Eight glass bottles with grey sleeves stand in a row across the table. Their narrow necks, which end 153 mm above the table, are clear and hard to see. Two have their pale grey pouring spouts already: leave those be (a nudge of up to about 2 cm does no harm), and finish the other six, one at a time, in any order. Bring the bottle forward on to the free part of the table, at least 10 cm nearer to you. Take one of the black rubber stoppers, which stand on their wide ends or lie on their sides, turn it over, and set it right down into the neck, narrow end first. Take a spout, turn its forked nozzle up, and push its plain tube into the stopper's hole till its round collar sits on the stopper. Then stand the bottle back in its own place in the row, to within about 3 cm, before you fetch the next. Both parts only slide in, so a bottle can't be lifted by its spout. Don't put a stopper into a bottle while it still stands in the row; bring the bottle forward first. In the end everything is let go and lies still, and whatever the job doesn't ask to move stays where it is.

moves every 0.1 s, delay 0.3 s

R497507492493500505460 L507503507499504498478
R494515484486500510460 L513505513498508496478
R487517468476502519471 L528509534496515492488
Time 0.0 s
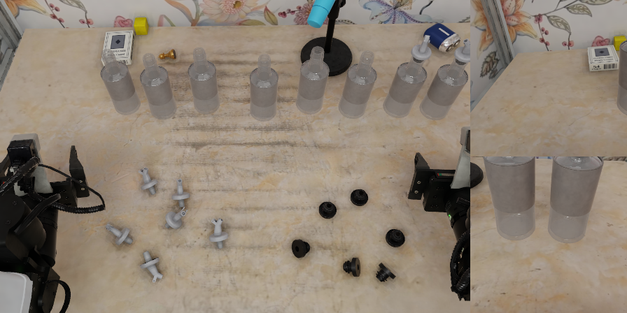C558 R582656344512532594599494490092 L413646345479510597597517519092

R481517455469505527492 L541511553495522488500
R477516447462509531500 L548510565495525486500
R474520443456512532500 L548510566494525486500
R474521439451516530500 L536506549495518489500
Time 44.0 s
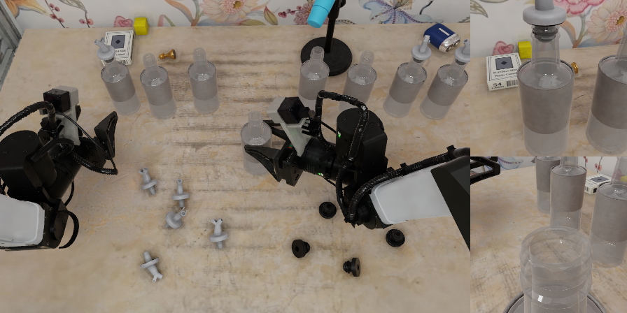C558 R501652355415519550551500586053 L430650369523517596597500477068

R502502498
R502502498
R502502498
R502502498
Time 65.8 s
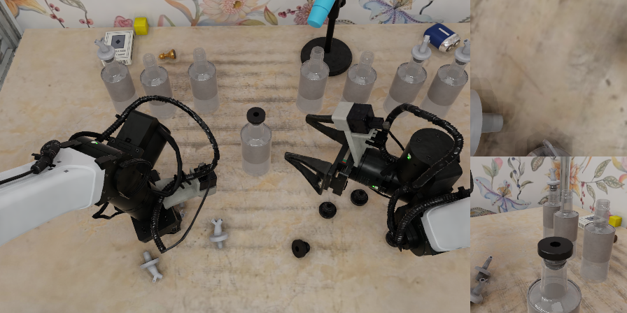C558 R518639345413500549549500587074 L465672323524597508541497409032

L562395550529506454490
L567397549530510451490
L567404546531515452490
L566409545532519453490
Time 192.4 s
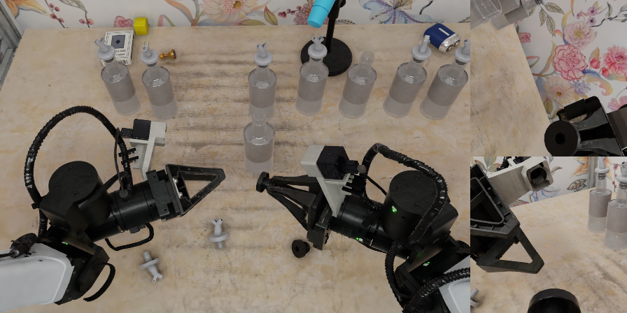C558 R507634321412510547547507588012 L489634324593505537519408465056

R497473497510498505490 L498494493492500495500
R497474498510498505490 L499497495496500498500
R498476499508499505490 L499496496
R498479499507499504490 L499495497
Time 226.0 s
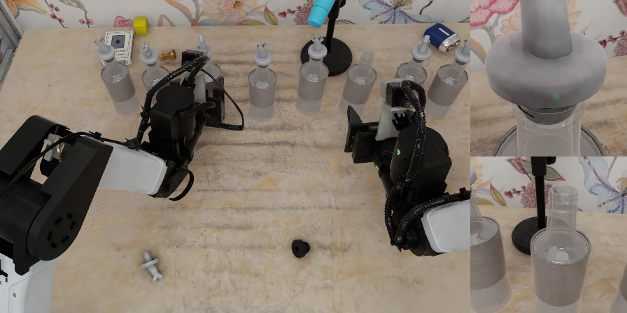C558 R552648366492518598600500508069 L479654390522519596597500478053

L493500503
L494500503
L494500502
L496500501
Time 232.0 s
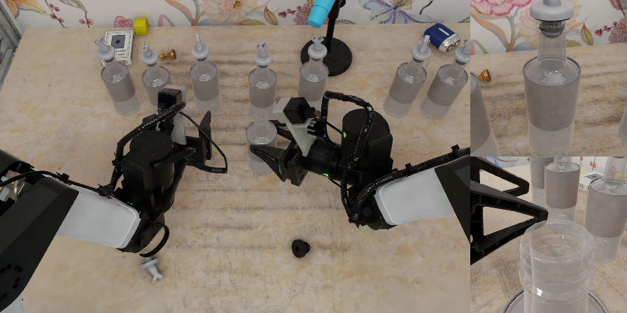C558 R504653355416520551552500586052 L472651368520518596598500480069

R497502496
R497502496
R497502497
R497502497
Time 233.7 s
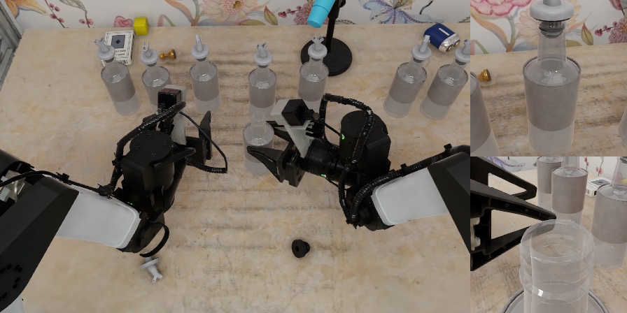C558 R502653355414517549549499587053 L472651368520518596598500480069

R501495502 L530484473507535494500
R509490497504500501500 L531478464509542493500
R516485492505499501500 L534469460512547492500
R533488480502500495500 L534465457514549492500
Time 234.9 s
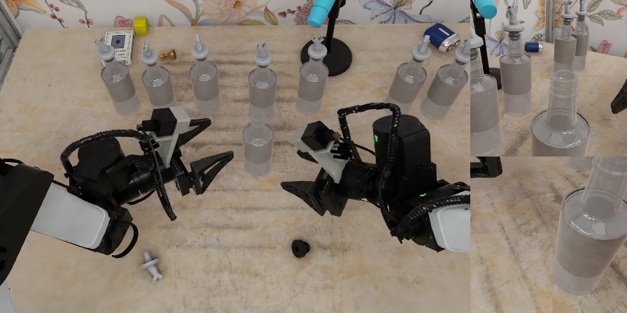C558 R516654336425551542546494589054 L488644348588502548548497412074

R528501457494473451500 L500498500503502500500
R527502458493471453500 L500498501
R528504460491469454500 L500498502
R525503465492470458500 L499499502
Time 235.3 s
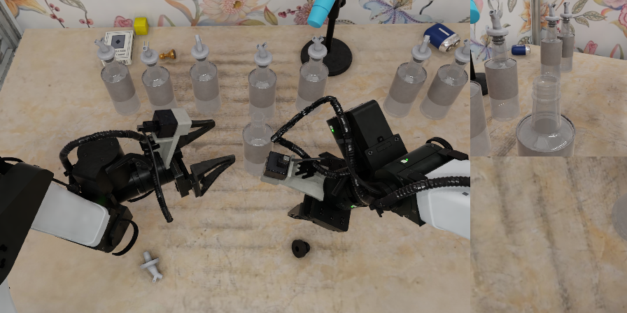C558 R517656324451584523522487597045 L489643346590501544544498410074

R521499470492470463500
R514497479495478474500
R509495488497485483500
R510495493498492490500
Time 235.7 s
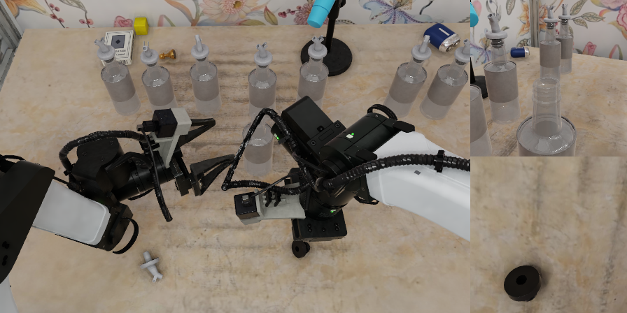C558 R517657315483598506487492599045 L489643347590500543543500410074

R509494497499495494500
R509495498499497496500
R507495498500497497500
R506495498500498497500
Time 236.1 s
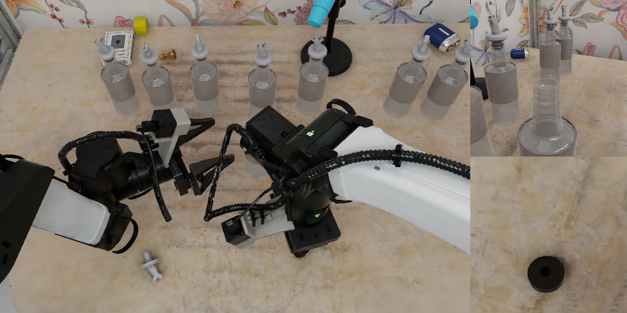C558 R517657311497600502472498596045 L489642347591500543543500409074

R506495498500498497500
R505495499
R503496499
R501497500
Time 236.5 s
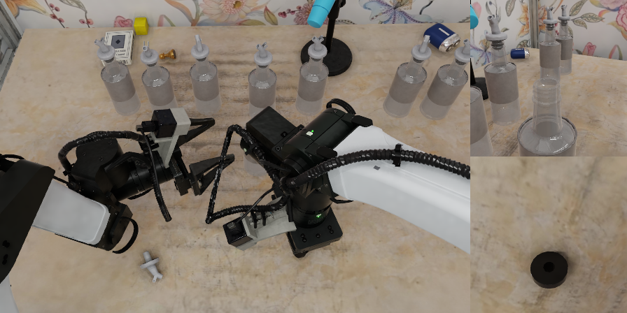C558 R518657311499600501471499596045 L489642347591500543543500409074

R501498500
R500498500
hold
hold
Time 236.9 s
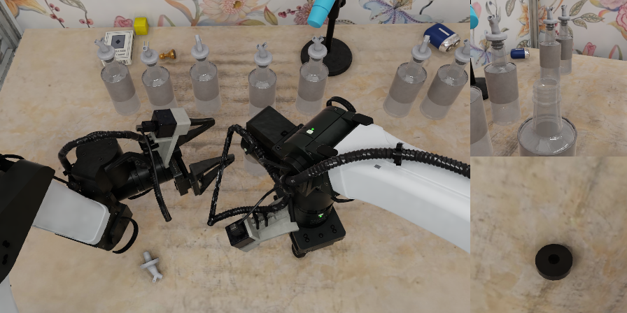C558 R519656311501600501470500595045 L489642347591500543543500409074

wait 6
R497500502501497502500
R495501503502494502500
R494511505502494503500
R493522506503495503500
R495534504502497502500
R497540502
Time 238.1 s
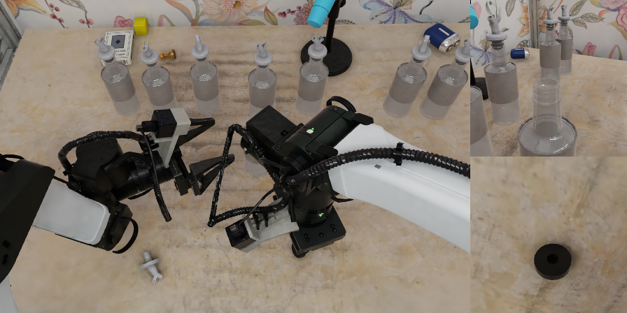C558 R519656311501600501468499595045 L489642347591500543543500409074

R497539501500499500500
R498539500499499499500
R500532499498499498500
R502526497497500498500
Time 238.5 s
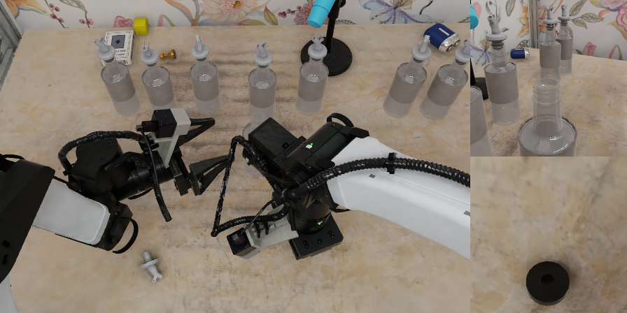C558 R518663311499600503465496594045 L489642347591500543543500409074

R502518498497500498500
R502515498497500498500
R503514497497500498500
R503514497497500498500
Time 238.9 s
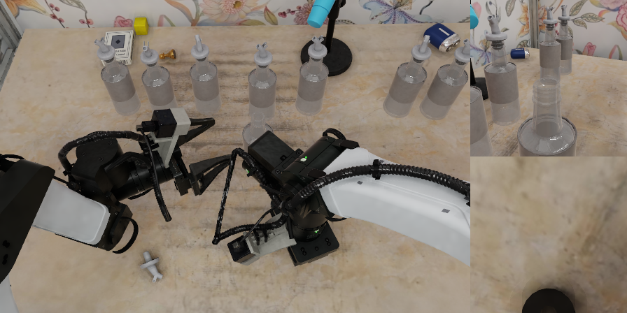C558 R518669311499600503465497593045 L489642347591500543543500409074

R503513497497500498500
R503513497497500498500
R503512497497500498463
R502508498498500499463
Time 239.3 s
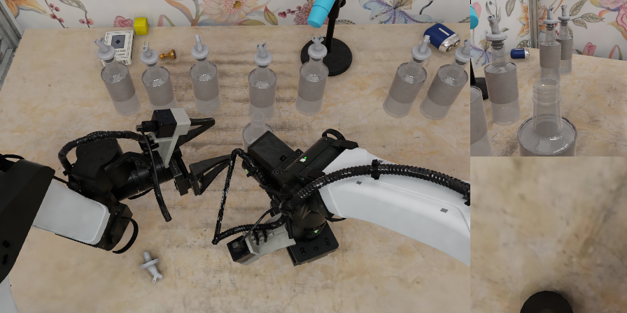C558 R518670312499600503465497593045 L489642347591500543543500409074

R500503499499500500481
R499502499500499500481
R499502499500499500481
R500502499
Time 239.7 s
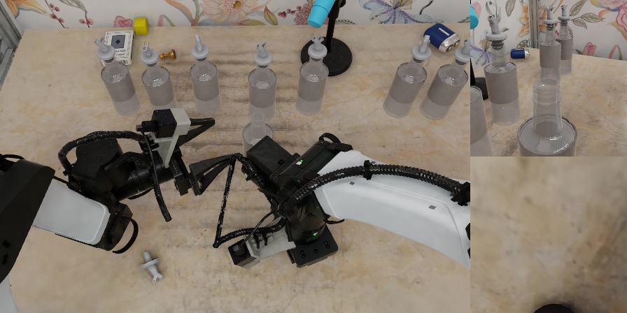C558 R519672311501600501464499593027 L489643347591500543543500409074

R500502500
R500502499
R501502499
R501502499
R501502499
R501502499
R501502499
R501502499
R501502499
R504490493496500499490
R507478487492500499490
R497449494489503509490
R487421502486505518490
R473403527488510533490
R468399538489512543490
R469408543489511549490
R467418544489508551490
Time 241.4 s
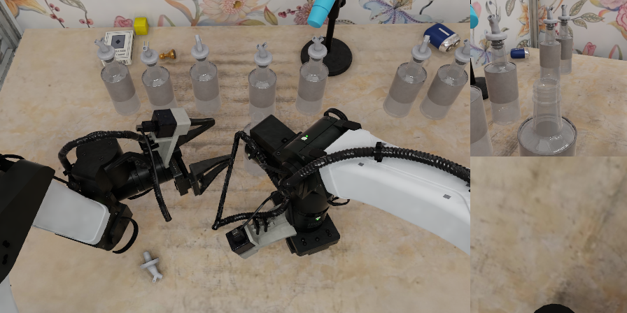C558 R516662313491599492467504594027 L489643347591500543543500409074

R464430551494504553490
R462435558499501554490
R467444555503499550490
R472449552505499546490
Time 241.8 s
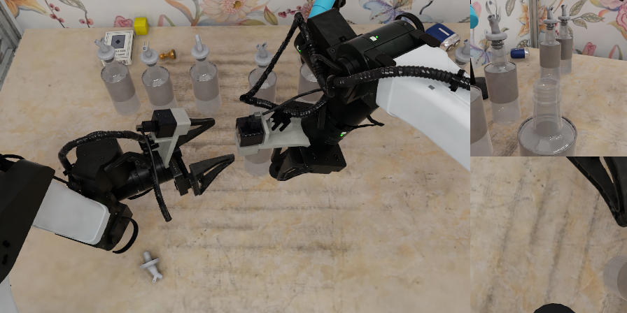C558 R510638329451587494479496598027 L489643347591500543543500409074

R482464535503499533490
R489475523501500522490
R496488513498500512490
R501500509496501505490
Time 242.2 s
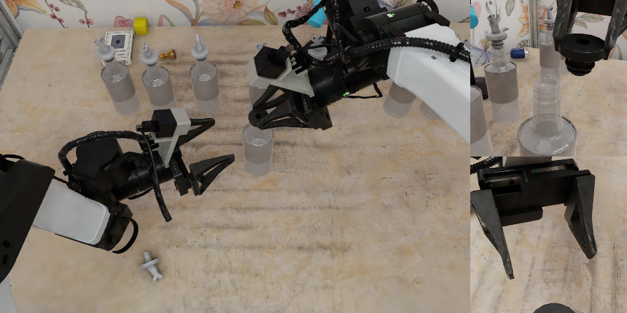C558 R502629349416554495487488598027 L489643347591500543543500409074

R505505503492502501490
R507505499490502500490
R506497497492502500490
R504493497494502501490
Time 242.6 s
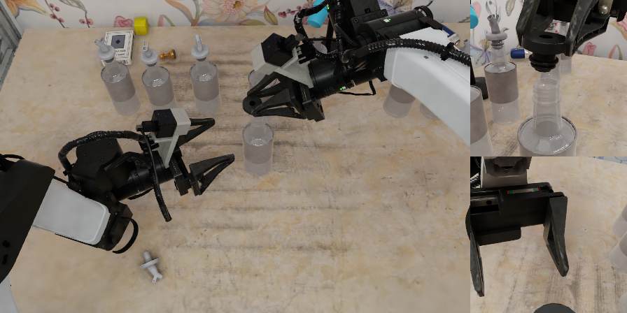C558 R501629353411544495488488598027 L489643347591500543543500409074

R503492498495501501490
R502491498496501501490
R502490499497501502490
R502490500497501502490
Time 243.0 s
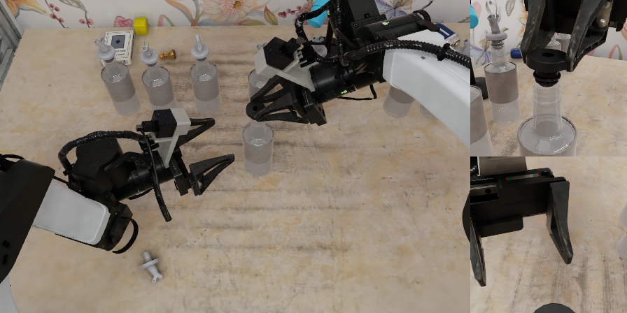C558 R502632353411545493489492599027 L489643347591500543543500409074

R501490500
R501490501
R500491501
R499493501
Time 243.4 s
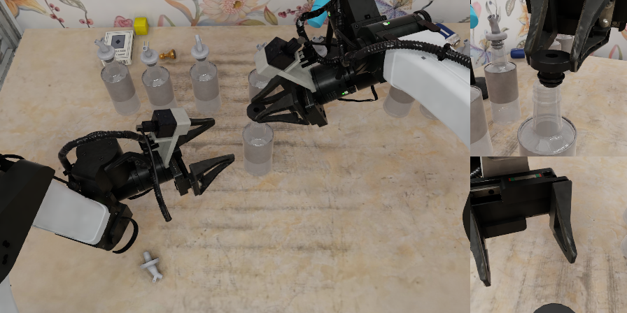C558 R502632352411545492489495599027 L489643347591500543543500409074

R500496501
R500497500
R500498500
hold
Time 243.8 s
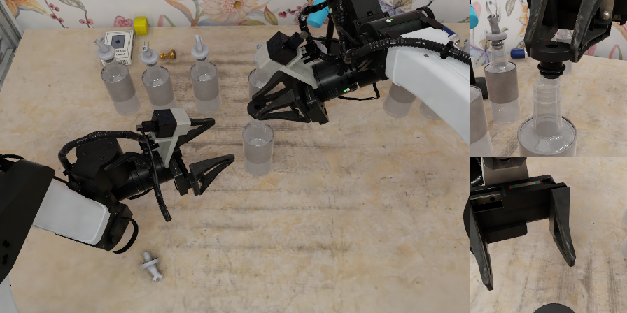C558 R502630353410543492490497599027 L489643347591500543543500409074

hold
R501500502
R501501503501501499490
R502502504
R502503504
R501503504
R501503503
R500503503
R500503503
R500503503
R500504502
R500505502
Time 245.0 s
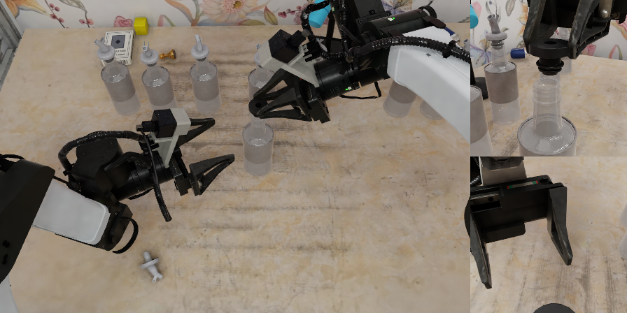C558 R503630353410543493490496599027 L489643347591500543543500409074

R500505502
R500505501
R500504501
R500502501
hold
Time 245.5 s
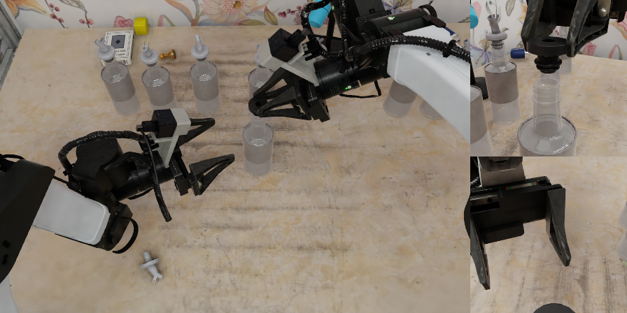C558 R503630353410543493490496599027 L489643347591500543543500409074

hold
hold
hold
R500502500
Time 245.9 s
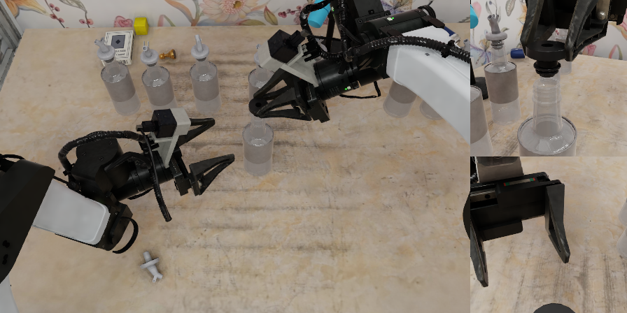C558 R503631354411544493491496599027 L489643347591500543543500409074

R500504500499500500490
R500511500497500500490
R500517500495500499490
R500519500495500499490
R500518499495500499490
R501511498496500499490
